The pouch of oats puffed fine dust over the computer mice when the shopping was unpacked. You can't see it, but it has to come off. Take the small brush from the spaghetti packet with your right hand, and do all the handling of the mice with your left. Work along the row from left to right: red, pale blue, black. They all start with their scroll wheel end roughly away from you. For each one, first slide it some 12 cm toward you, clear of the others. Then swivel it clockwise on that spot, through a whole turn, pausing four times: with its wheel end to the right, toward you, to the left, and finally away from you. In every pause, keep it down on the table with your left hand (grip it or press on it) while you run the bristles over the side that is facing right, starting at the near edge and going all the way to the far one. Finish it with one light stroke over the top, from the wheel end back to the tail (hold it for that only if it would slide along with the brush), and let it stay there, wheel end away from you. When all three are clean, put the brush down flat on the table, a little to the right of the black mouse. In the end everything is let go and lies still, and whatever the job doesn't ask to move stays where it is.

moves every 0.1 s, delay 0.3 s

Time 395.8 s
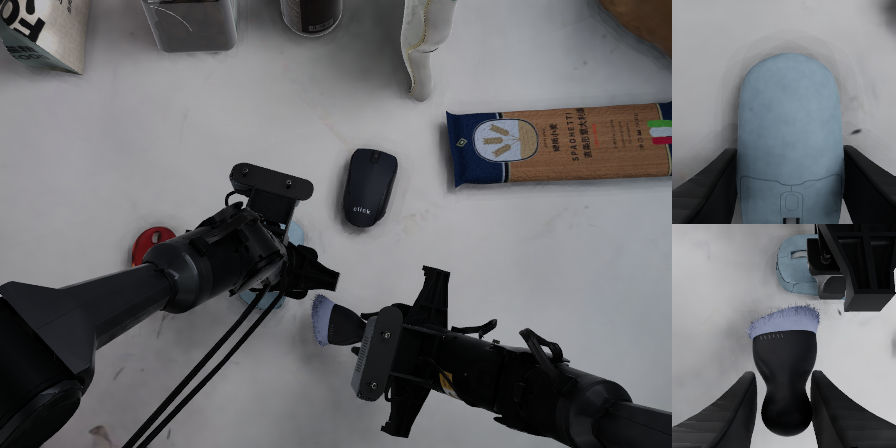C572 R510734295439571535525475593028 L482748317510598515593496463055

L496499497499557500490
L495499498499558500490
L497499499499553500490
L499501498499533500490
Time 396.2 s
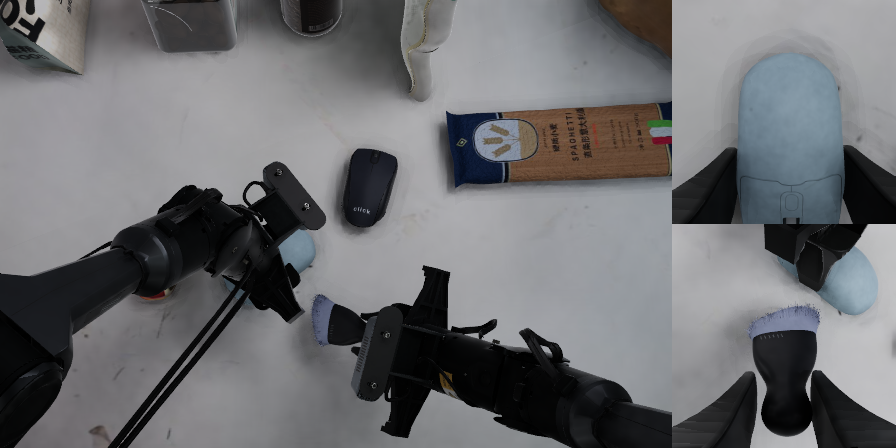C572 R510734295439571535525475593028 L482748316517598506553496416055

L500503498498518500490
L500503497498507500490
L499503498497502500490
L499503498
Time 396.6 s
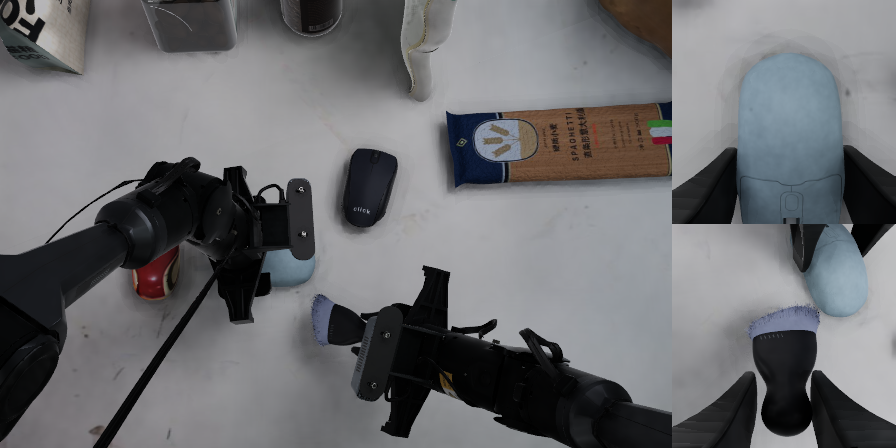C572 R510734295439571535525475593028 L481748316518598498504497400055

L499503498
L500503497
L500503497
L499503498
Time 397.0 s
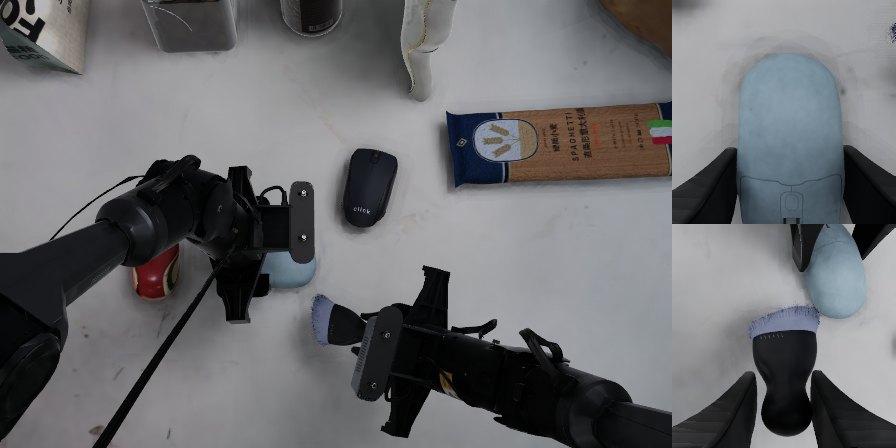C572 R510734295439571535525475593028 L481748316518598497501497400055

L499502498
L499502498
L499502498
L499502498
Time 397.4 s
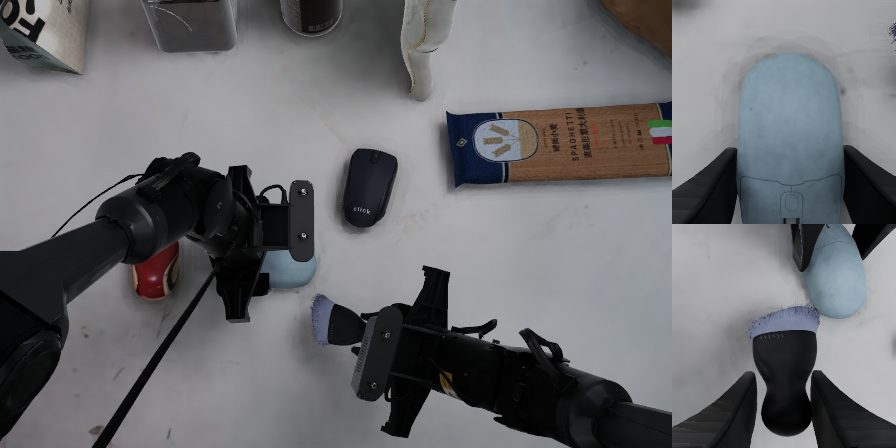C572 R510734295439571535525475593028 L481748316518598496501496400055

L499502498
L499502498
L499502498
L499502498
R495506508 L499502498
R491512515 L499502498
R487512522 L499502498
R484508527 L499502498
R486503524501501503490 L499502498
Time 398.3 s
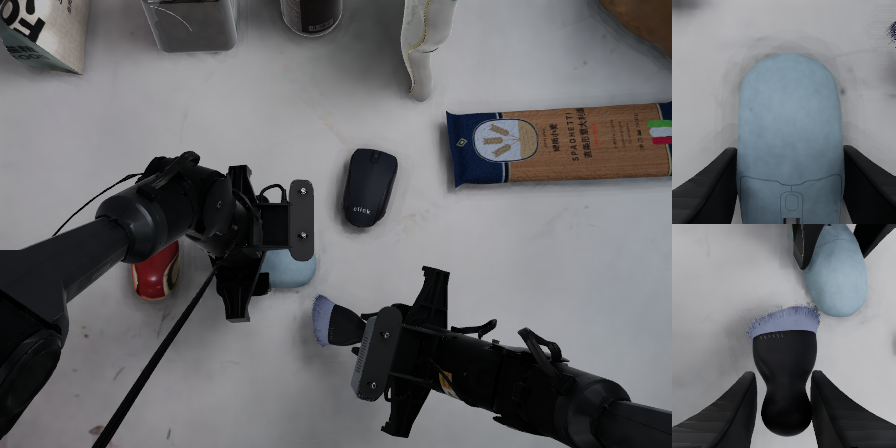C572 R510735295440572535524475594028 L481748316519598496501496400055

R489501518 L499502498
R495500515 L499502499
R499499517 L499502498
R501498520 L499502498
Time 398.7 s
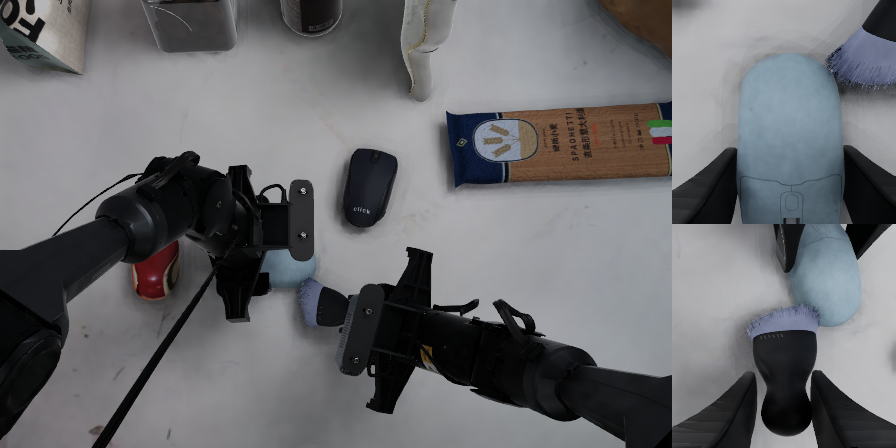C572 R506739301440572535525475594028 L481748316519598496501496400055

R500497521 L499502498
R497497522 L499502498
R496497523 L499502499
R494497524 L499502498
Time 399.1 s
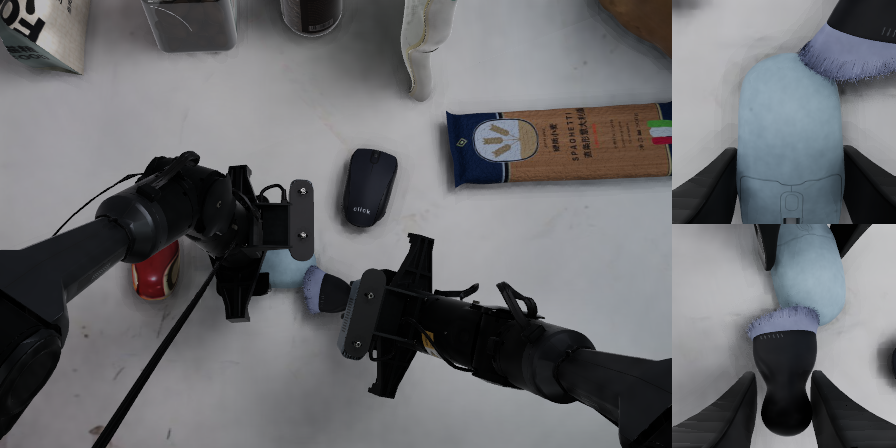C572 R507739306440572535524475594028 L481748316519598496501495400055

R492496525 L499502498
R490496525 L499502498
R490496523 L499502498
R489497520 L499502498
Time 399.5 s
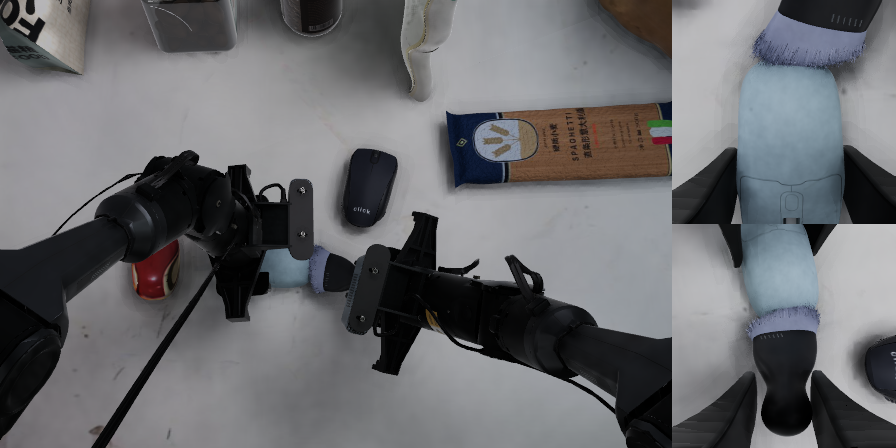C572 R508739312441572536525475593028 L481748316519598496501495400055

R490498517 L500502498
R489499514 L499502498
R489501512 L499502498
R497501515 L499500499
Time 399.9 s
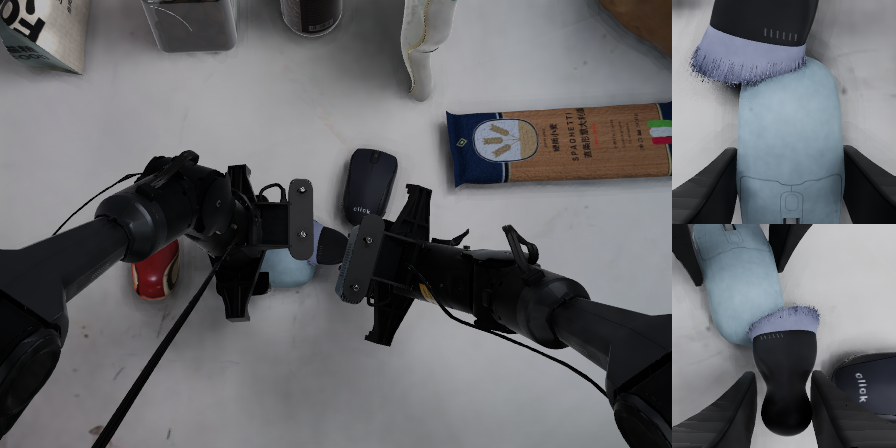C572 R506738318440571536526474593028 L481748316519598496501495400055

R505502517 L498498500
R511498507 L498498501
R515492497 L498498501
R515488479 L498497500500501501514
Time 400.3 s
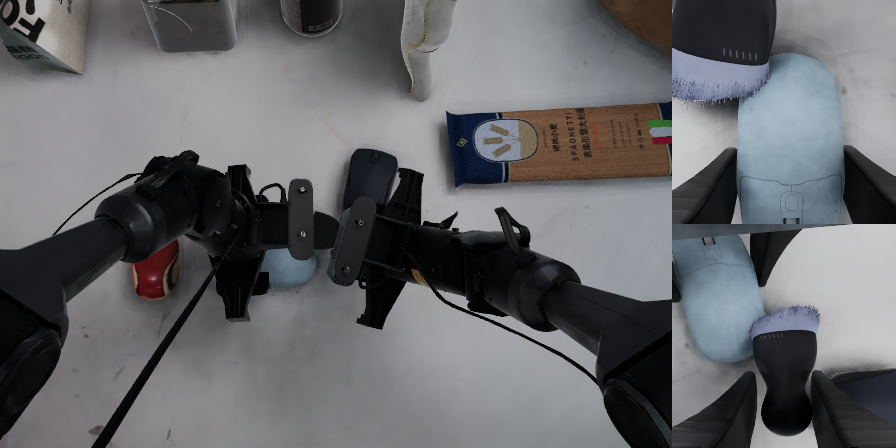C572 R505738323439571536526474593028 L481748316519598496501495400055

R515486464 L498495500500501501508
R511489455 L498481500501501500519
R506491452 L499464503502501500514
R500494453 L501456506504499499508
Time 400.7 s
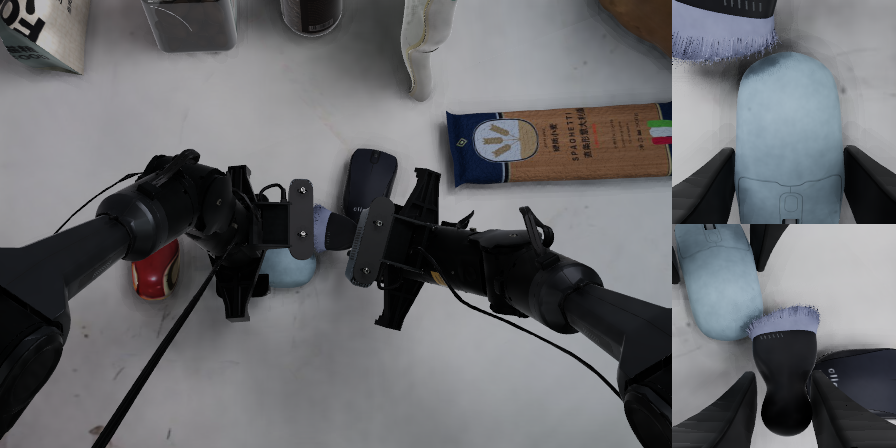C572 R510736320440571536525474593028 L481749316518598494501494400061

R498497455 L502454508505497499500
R493502466 L503465508505482501500
R489506475 L503476506504468504500
R492504488 L504484505502449506500
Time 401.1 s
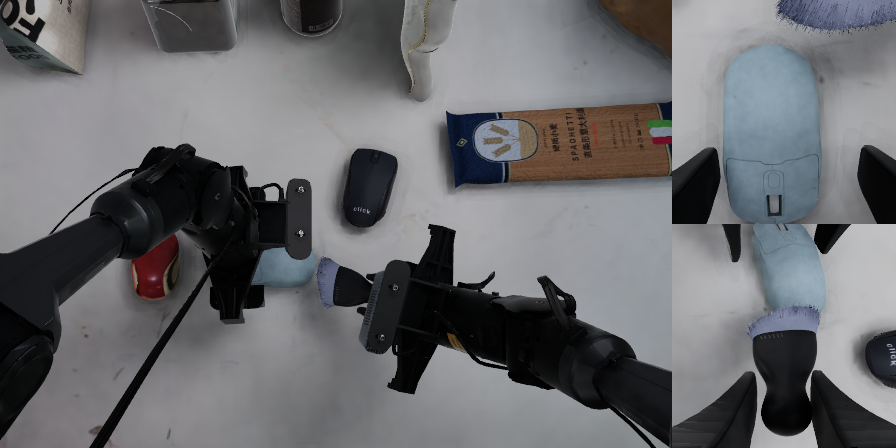C572 R511733303438570535525475594028 L480743314516598491501490400077

R496502496 L505486505501437508500
R500503500 L506486506499430508500
R501503500 L506486507498427507500
R501503500 L505489506495427505500
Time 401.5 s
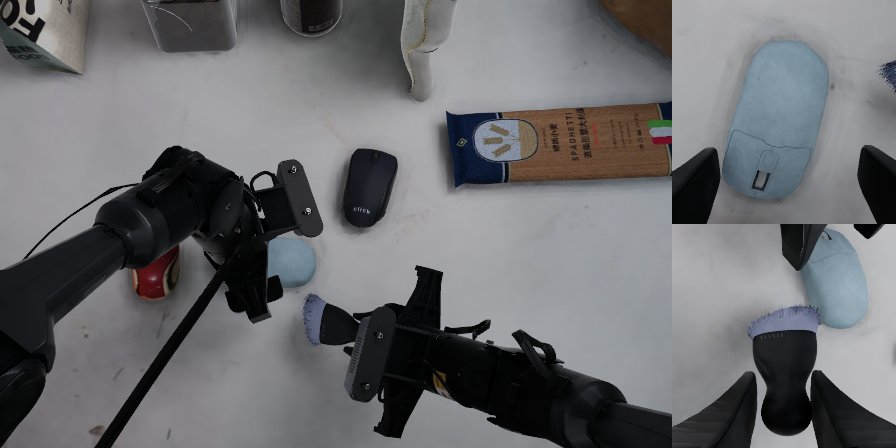C572 R508733295438570536525474593028 L480740314511599495540491409077

R501503500 L505490505494426504500
R501503500 L506490506493427501500
R501503500 L506490506493426499500
R501502500 L506490506494426495500
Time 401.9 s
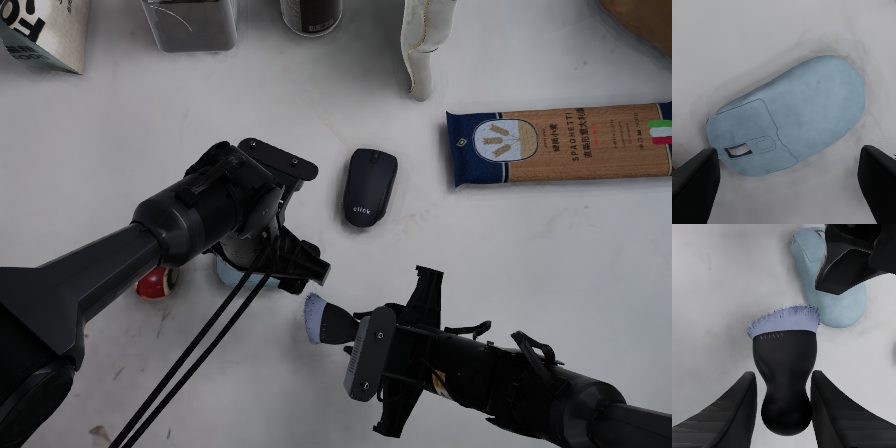C572 R508733295438570536526474593028 L480740315504600494595495468077

L505490507494426494500
L505490508495426491500
L505491508497426490500
L506489509501432490500
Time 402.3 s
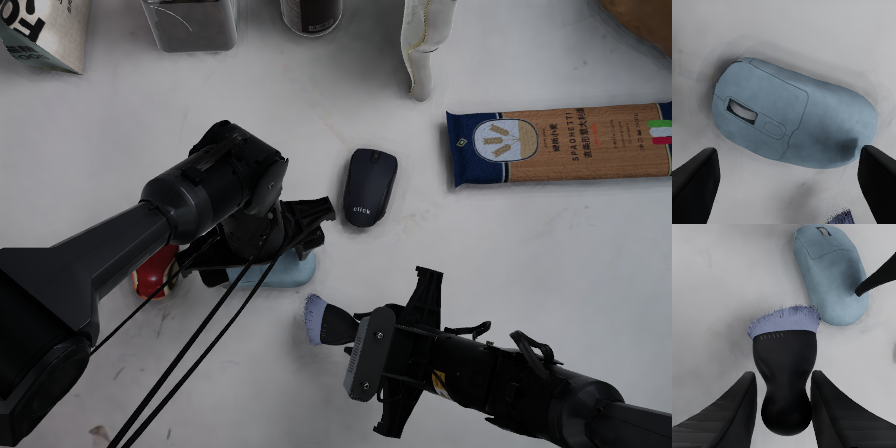C572 R508734295439570536525475593028 L480741314508599488588498548077

L506487511504439490500
L505486511505460492500
L505485511505477494500
L504484510506490496500
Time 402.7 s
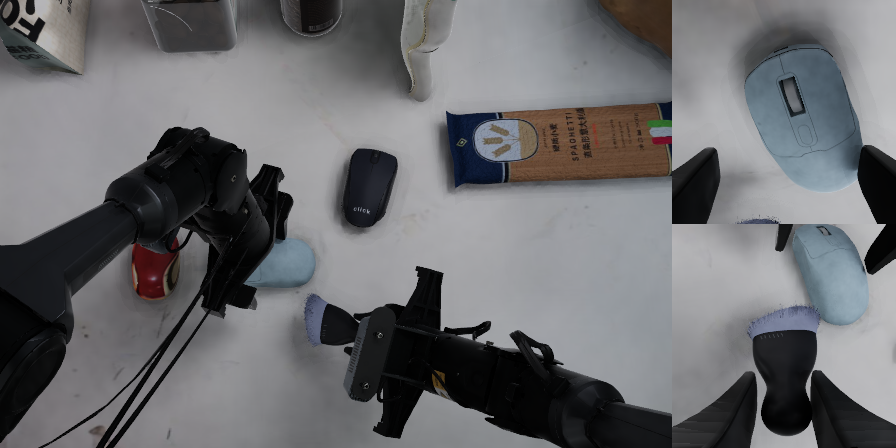C572 R508734295439570536525475593028 L479743313521597493526501597077

L503485509506495497500
L503485509506497497500
L503485509505498497500
L503485508505499497500
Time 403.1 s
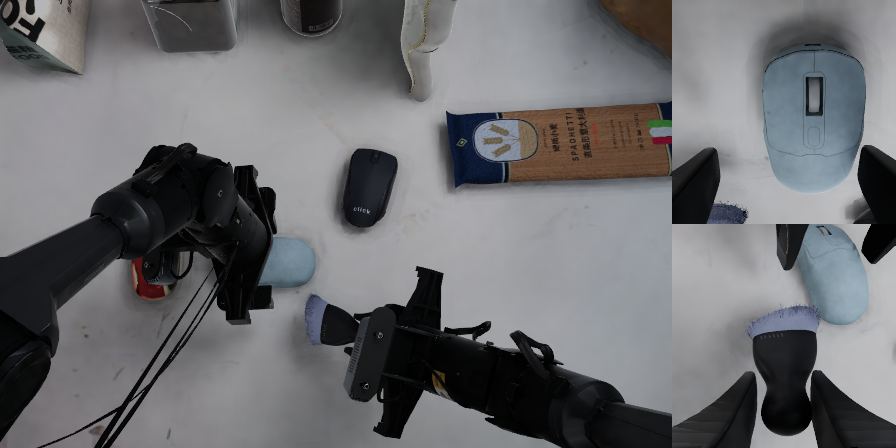C572 R508734295439570536525475593028 L480743313525597499500501600077

L503488507504499498500
L502492505503499498500
L501496504
L501498503
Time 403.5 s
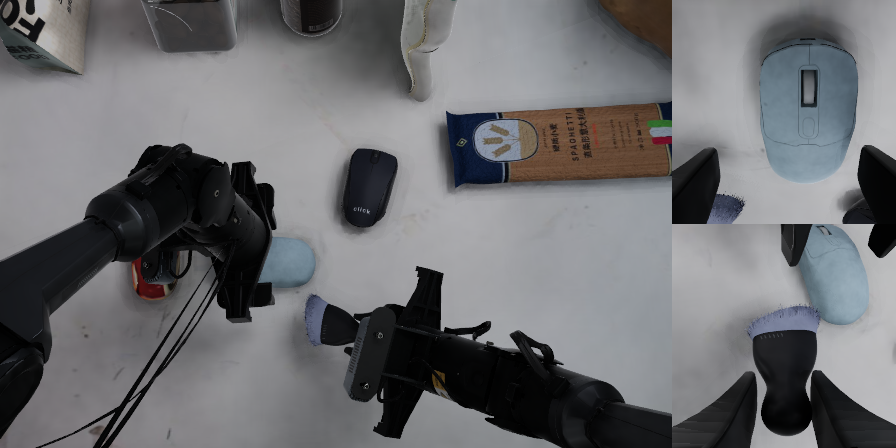C572 R508734295439570536525475593028 L480741314526596502498498600077

hold
hold
hold
L500502503
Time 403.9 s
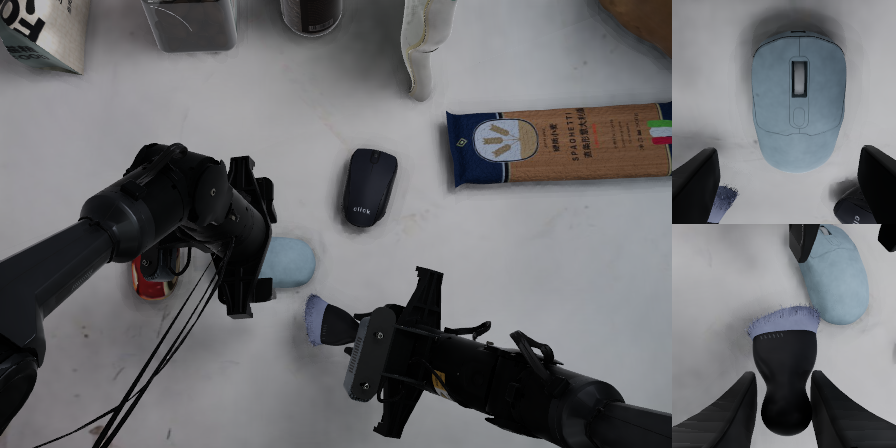C572 R508734295439570536525475593028 L481739315527596504497496600077

L500505505
L499514505
L499523503
L499527501499500502500
L498528498
L497522496
L497516495
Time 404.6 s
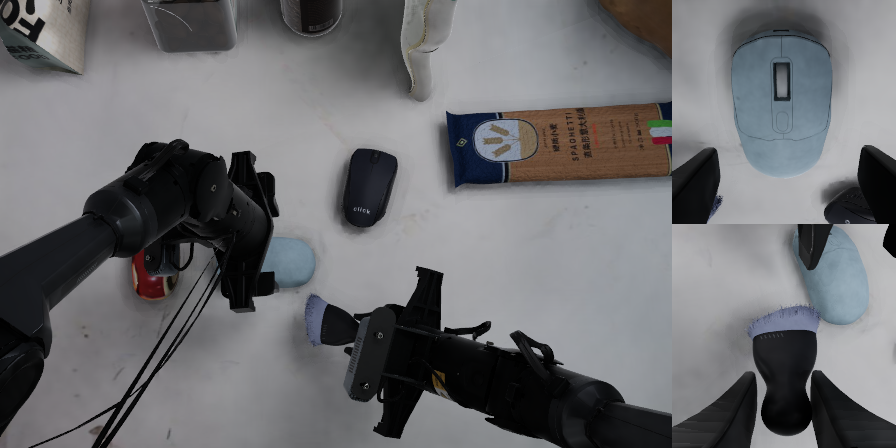C572 R508734295439570536525475593028 L481742318529596506497495600077

L497510495498501501484
L497508495498501501484
L497508494498501501492
L497508494
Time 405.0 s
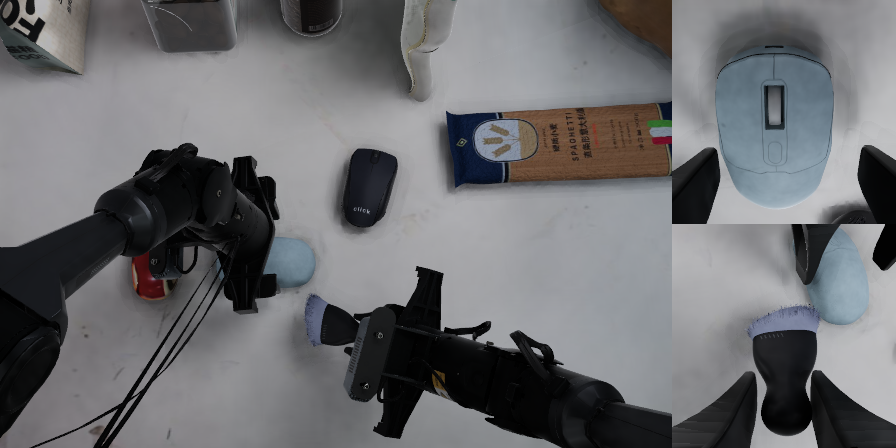C572 R508734295439570536525475593028 L481747318528596507496494600074

L498506495
L499504498
L499502499499500501484
L499501500500500500484
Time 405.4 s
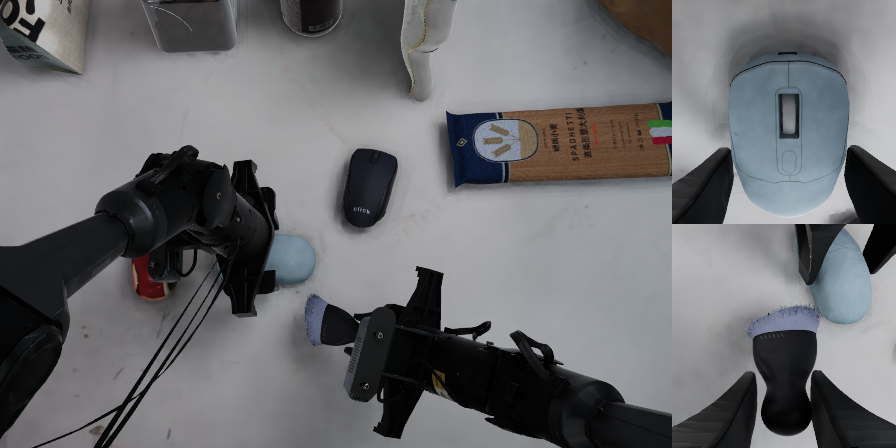C572 R508734295439570536525475593028 L480748317527596505496495600062

L500500500500500500492
L500500500500500500492
L500500500500500500492
L500499500500508500490
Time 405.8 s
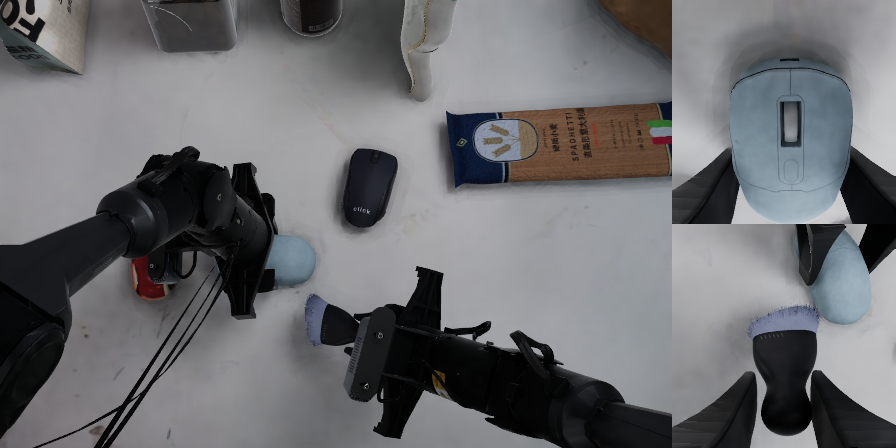C572 R508734295439570536525475593028 L480749317527596505497496600055

L500498499500517500490
L501498498500538500490
L501498497500553500490
L501498495499565501490
L499499494499570501490
L497498495499573501490
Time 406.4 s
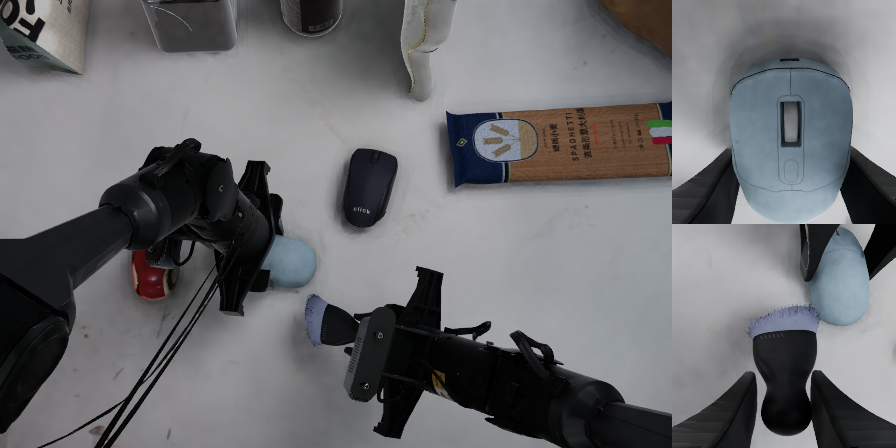C572 R508734295439570536525475593028 L481749317528596499521495598054

L497498495500574501490
L497499494500563501490
L498500495500552502490
L498501497499532502490
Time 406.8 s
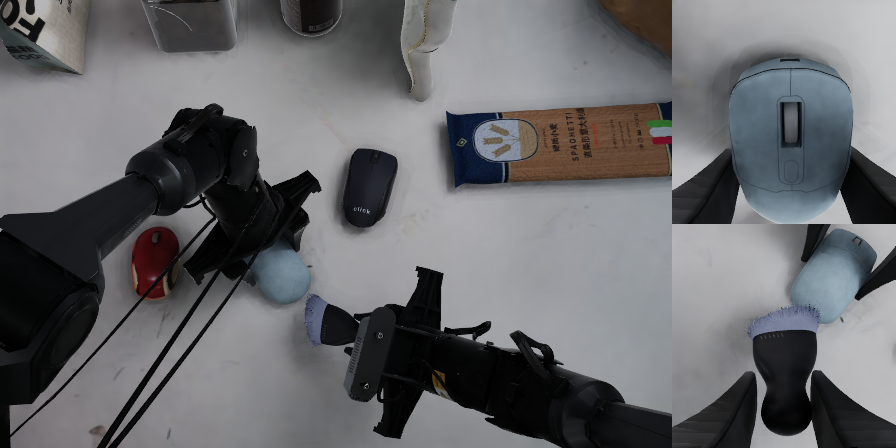C572 R508734295439570536525475593028 L481749317520596479583495556054

L498501498499518502490
L497500499499508501514
L498500499500504501512
L499489499500503501507
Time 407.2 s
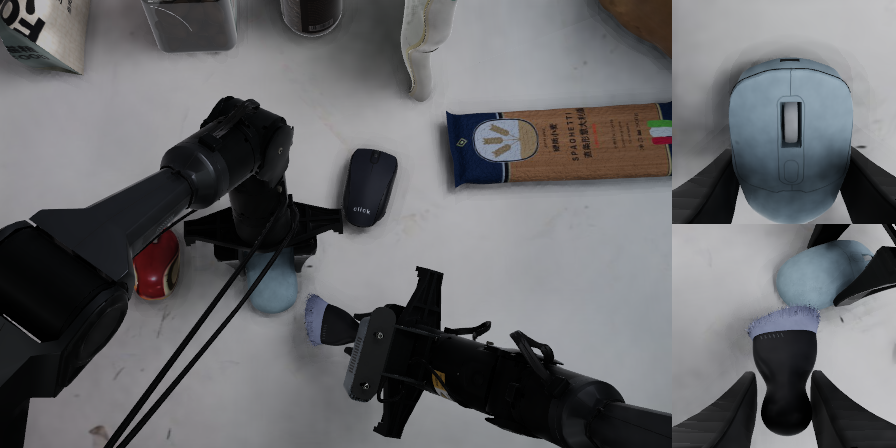C572 R508734295439570536525475593028 L482749316507596472600495508054

L499477500
L499471499502501498500
L499467500505501495500
L494476498513499484476
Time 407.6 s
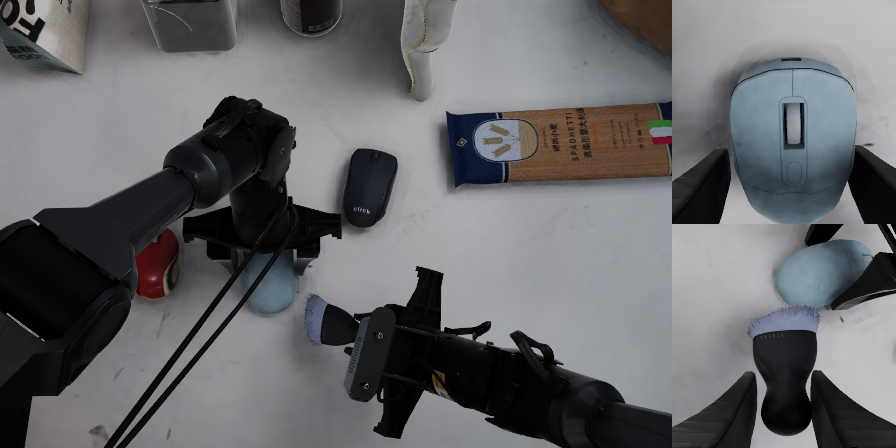C572 R508734295439570536525475593028 L481749316505596471600496504066

L488487494520498473476
L489496498522496471464
L493498503521495474475
L498502506515496484488
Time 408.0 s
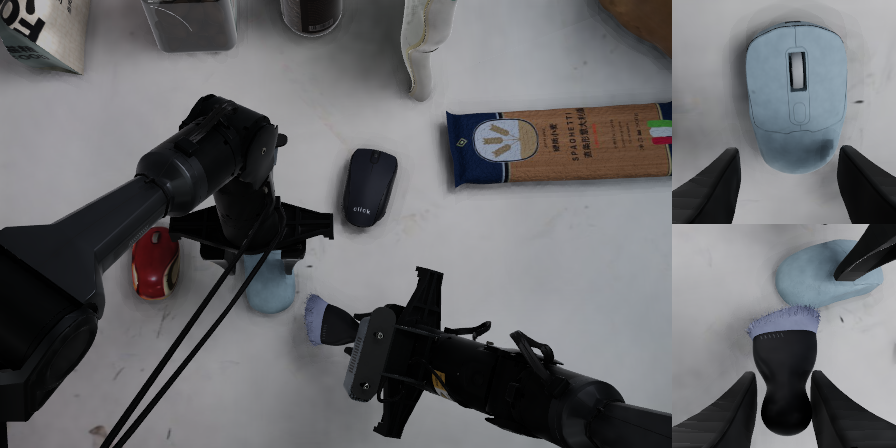C572 R508734295439570536525475593028 L479741313513596476599487501048

L501507506509498491500
L503506506505499496500
L502505505503499498500
L501504503
